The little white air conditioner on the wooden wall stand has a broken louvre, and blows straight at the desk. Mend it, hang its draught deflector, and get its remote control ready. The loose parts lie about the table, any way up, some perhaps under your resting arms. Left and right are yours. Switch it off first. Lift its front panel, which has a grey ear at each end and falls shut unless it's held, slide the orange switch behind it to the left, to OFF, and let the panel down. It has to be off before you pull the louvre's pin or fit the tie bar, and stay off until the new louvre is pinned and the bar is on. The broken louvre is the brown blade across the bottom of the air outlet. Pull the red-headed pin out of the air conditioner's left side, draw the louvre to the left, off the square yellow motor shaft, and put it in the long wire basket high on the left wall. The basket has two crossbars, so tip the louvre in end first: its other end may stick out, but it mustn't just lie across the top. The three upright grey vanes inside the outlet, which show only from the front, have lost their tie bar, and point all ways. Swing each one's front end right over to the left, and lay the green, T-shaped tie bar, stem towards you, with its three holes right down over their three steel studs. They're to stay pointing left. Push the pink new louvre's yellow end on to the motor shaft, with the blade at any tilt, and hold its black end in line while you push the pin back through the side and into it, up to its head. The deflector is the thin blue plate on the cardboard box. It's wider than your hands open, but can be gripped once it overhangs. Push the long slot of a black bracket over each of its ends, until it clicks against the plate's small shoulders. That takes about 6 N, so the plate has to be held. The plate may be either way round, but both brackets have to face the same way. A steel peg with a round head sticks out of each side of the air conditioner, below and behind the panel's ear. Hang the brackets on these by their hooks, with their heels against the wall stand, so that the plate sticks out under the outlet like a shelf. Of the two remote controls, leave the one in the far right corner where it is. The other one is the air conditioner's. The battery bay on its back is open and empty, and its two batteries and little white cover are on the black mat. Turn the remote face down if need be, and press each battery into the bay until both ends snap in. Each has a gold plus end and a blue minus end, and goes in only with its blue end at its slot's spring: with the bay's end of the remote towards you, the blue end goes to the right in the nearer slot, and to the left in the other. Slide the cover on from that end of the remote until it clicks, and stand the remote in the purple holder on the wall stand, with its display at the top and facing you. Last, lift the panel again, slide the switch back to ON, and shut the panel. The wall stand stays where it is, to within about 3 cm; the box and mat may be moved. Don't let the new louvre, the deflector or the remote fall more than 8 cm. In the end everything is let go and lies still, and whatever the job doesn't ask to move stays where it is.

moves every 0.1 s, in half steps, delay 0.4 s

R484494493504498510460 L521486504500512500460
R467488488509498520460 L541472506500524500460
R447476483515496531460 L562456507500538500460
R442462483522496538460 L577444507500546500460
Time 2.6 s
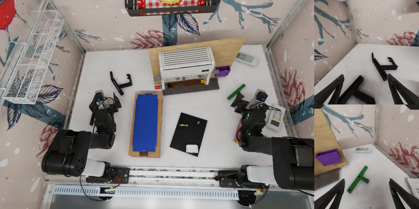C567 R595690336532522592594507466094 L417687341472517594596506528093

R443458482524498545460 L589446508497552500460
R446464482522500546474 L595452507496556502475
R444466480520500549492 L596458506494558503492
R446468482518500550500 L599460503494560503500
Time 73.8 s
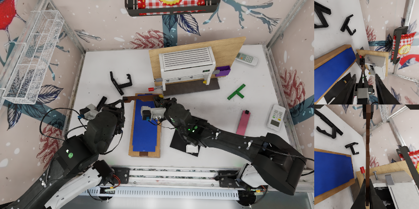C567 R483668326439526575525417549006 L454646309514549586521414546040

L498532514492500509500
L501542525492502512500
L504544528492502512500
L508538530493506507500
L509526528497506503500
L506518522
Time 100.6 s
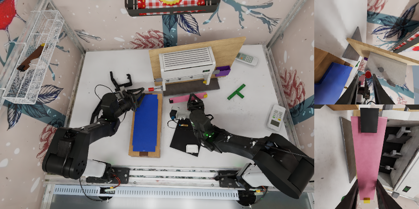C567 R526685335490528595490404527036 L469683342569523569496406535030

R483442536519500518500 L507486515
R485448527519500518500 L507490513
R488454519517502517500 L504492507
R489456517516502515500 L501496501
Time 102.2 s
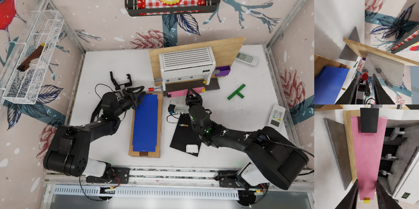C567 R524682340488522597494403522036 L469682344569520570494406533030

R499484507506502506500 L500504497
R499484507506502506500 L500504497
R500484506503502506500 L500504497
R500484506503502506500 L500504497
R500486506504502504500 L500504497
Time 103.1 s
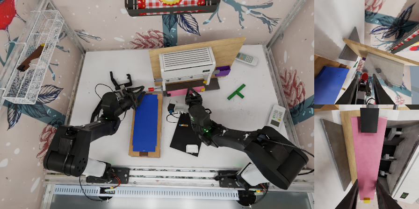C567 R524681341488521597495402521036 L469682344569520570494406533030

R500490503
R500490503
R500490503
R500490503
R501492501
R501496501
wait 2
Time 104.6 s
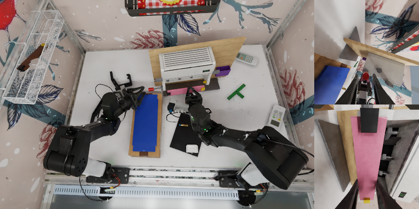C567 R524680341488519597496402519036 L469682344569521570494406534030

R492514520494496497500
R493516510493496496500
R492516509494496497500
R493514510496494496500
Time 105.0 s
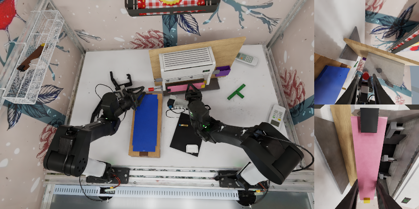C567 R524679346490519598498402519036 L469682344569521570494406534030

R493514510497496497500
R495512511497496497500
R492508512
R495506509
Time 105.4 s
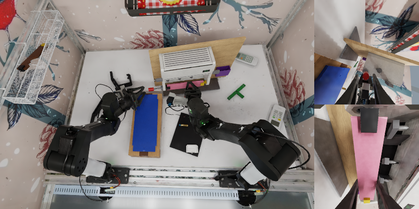C567 R523680349490519598498402519036 L469682344569521570494406534030

R497506503
R496506499
R494506497
R496506499
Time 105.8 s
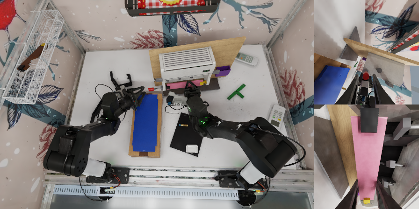C567 R523681350491520598498402520036 L469682344569521570494406534030

R494506497496496499500
R494506497496496499500
R496506499496496499500
R494508497496496499500
R494508497496496499500
R494508497496496499500
R494508497496496499500
R494508497496496499500
R497508497
R497506497
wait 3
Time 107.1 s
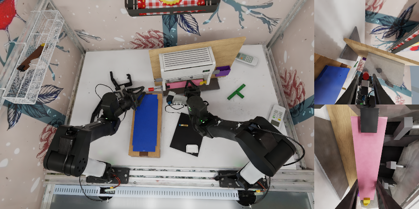C567 R523682351490521597497402521036 L469682344569521570494406534031

hold
R504502496
R508502494
R510502496
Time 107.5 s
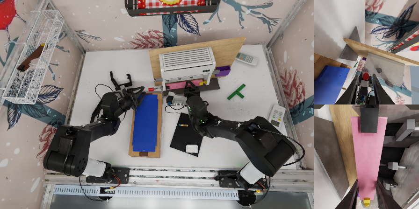C567 R523682350489521597497402521036 L469682344569521570494406534031

R513502495
R511500497
R507498498
R506498497
R506498497
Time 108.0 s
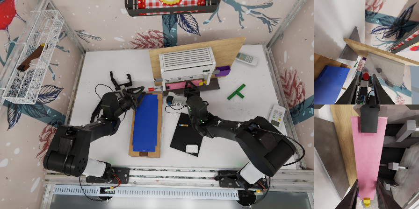C567 R523682351489522597497402522036 L469682344569521570494406534031

R506498497
R506498497
R506498497
R506498497
R506498497
R503498497
R503500497
R503502497
R501504496
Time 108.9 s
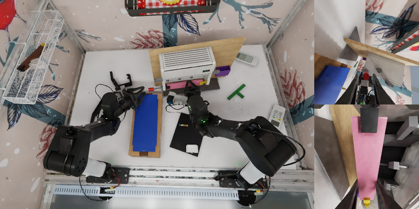C567 R523682351489522597497402521036 L469682344569521570494406534031

R503504497
R501504496
R501504496
R503504497
R501504496
R503504497
R501504496
R501504496
R501504496
R503504497
R501504496
R500502497
R501502499
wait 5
R504500498
R507500498
R508500500
R508500500
R507500501
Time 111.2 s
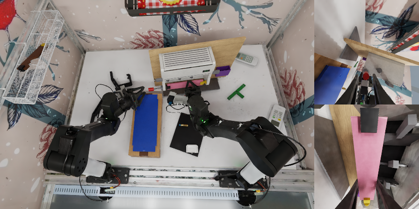C567 R524682350489522597497402522036 L469682344569521569494406534031

R509500503
R507500501
hold
hold
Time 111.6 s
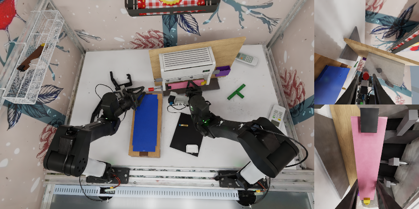C567 R525682350489522597497402522036 L469682344569521569494406534031

hold
hold
R501500501501500499509 L507498501499500501505
L513498504499500501505
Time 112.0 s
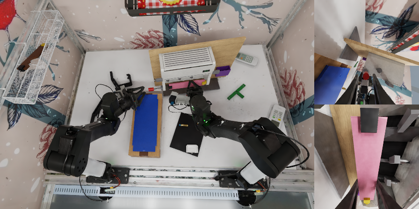C567 R526682351489522597497402522036 L469682344569521569494406534031

L516496504
L519492507
L517490511
L514488511
L507488513
L502488513
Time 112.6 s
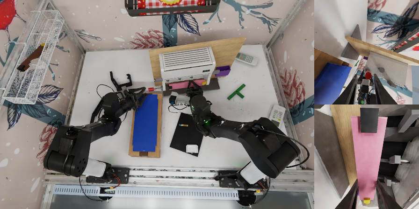C567 R526682350489522597497402522036 L471684342570523568495407536035

L502488513
L502488513
L502488513
L502488513
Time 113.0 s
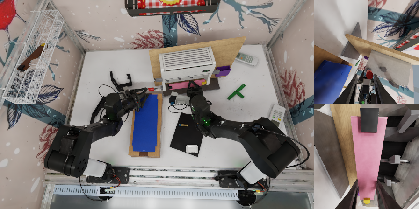C567 R526682350489522597497402522036 L473684342570523568496407536035

L503488511
L503488511
L503488511
L503488511
L502488510
L503490508
L503490508
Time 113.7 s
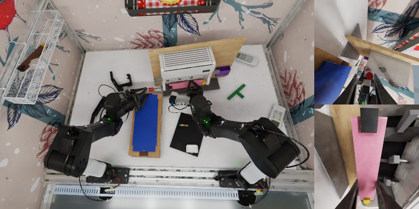C567 R526682351489522597497402521036 L472684342569523568496407536035

L503490508
L503490508
L503490508
L503488508
L503490506
L500494503
L500496503
hold
L501496501
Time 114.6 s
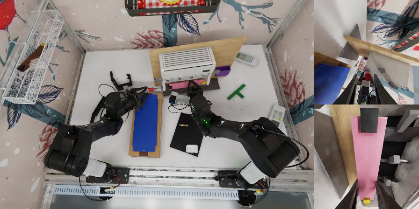C567 R526682351489521597497402521036 L473683343569522569496406535035

hold
L500496500
hold
L499496501
L499496501
L499496501
L499496501
L509496503
L516496504
L516496504
L516494504
L513494504
L514494505
L516498504
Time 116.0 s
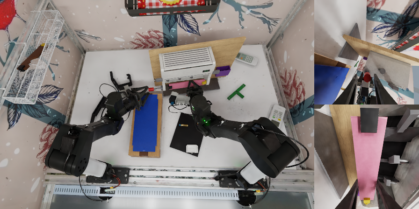C567 R526682351489521597497402521036 L475683344570522568496406535035

L516498504
L514498502
L509496503
L503496506
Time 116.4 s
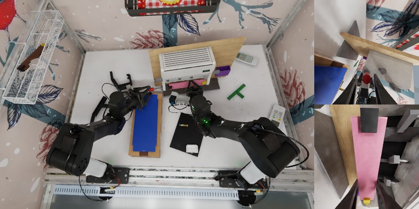C567 R526682351489521597497402521036 L477682344570522568496406535035

L500494506
L502494504
L501492501
L501494501
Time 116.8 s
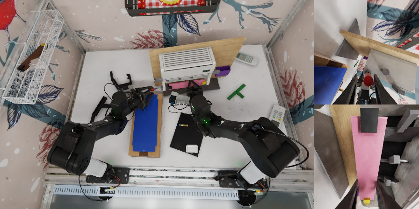C567 R526682351489521597497402521036 L479683344569523568496407535035

L501494501
L501494501
L501494501
L501494501
L501494501
L501494501
L501496501
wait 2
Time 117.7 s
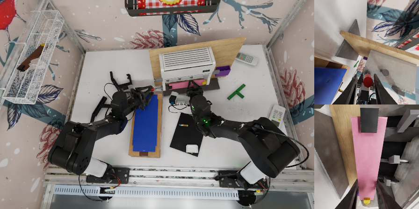C567 R526682351489521597497402521036 L479683344569522569495406535035

hold
hold
L500500500501502499495
L500500500501502499495
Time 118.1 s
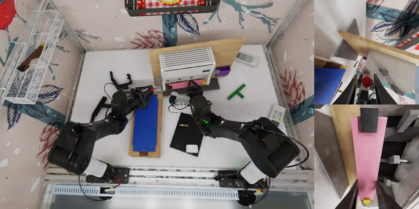C567 R526682351489521597497402521036 L479682344569522569495406534035

L500500500500502500490
L499498499500500500490
L499498499500500500490
L499500499500500500490
L500500497500502500490
L500500497500502500491
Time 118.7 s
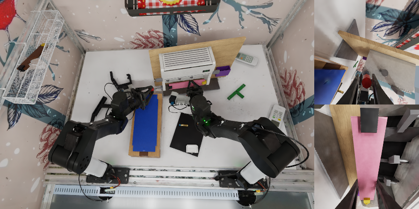C567 R526682351489521597497402521036 L479682345569521569495406534021

L500500497500502500495
L499500499500502500495
L499500499500500500495
L499500499500500500505
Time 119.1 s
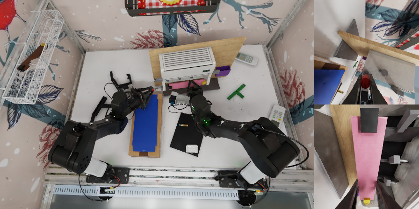C567 R526682351489521597497402521036 L479682345569521569495406534016

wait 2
L508498497500502500500
L518498495500504500500
L527496492501506499500
L532494492500508497500
L531494494500508497500
L531494494500508497500
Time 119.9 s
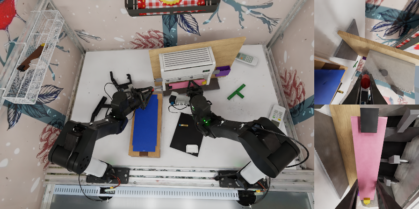C567 R526682351489521597497402521036 L479682345569521569495406534016

L528494494500506497500
L530496492501506499500
L528494494501506499500
L531494494501508499500
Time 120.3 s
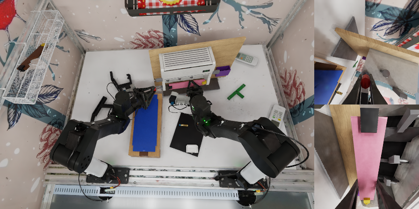C567 R526682351489521597497402521036 L482682345569521569495406534016

L531496494500508497500
L531494494500508497500
L529492489500510497500
L531490485503512497500
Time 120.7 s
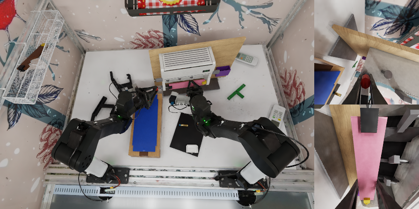C567 R526682351489521597497402521036 L485682345569521569495406533016

L526490484501512499500
L524490484501512499500
L517492488501510499500
L511494491501508499500
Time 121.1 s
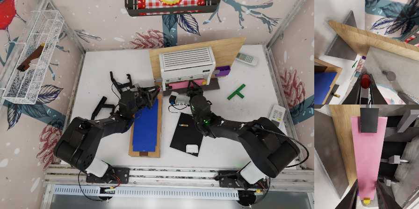C567 R526682351489521597497402521036 L487682346569521569495406534016

L507496493500506500500
L506498494
L501500496500502500500
L497502500499500501500
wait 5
R500500500500500500514 L499502499499500501520
R500500500500500500514 L499502499499500501519
R493500499500496500509 L499500499499500501512
R483500498500490503500
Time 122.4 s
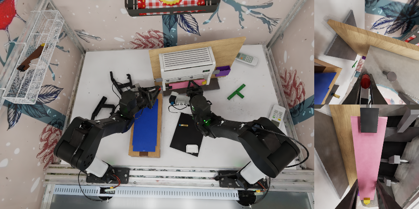C567 R526682351490521597497402521038 L487682346569521569495406534020

R482500496500490503500
R482500496500490503500
R482500496500490503500 L500496500
R482500496500490503500 L500496500
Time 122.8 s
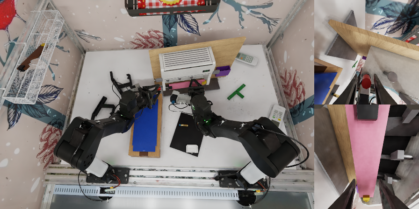C567 R528682351493521597497402521049 L487683345569522569495406534035

R482500496500490503500 L500494500
R482500496500490503500 L499494499
R484500496500492503500 L499494499
R489498497501494501500 L500494497
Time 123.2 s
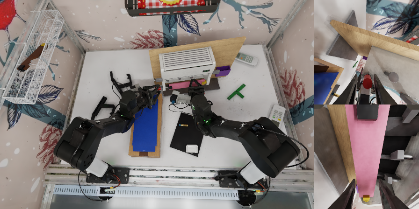C567 R528682351493521597497402521049 L487683345569522569495406535035

R493498499 L501494499
R496498499 L500494500
R499496499 L499494499
R499494499 L499494499
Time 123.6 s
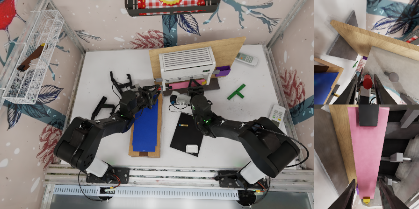C567 R527682351490522597497402521049 L487683345569522569495406535035

R499496499 L499494499
R499494499 L499494499
R499494499 L499494499
R499496499 L500494497
R499496499 L500494500
R500494500 L499494499
R501492470500500500500 L481496479
R501490443 L464498460499502501500
R514488422496500502500 L455498449
R526482414494502500500 L452498452
R558492439484506502500 L461504460
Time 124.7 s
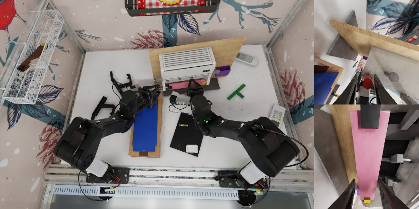C567 R527682351490522597497402522049 L487683345569522569495406535035

R581512458472506501500 L469512463496502504500
R596534478460506501500 L479518472496502504500
R600548488453504503500 L487520482494502503500
R569554486456498503500 L490522488494502503500
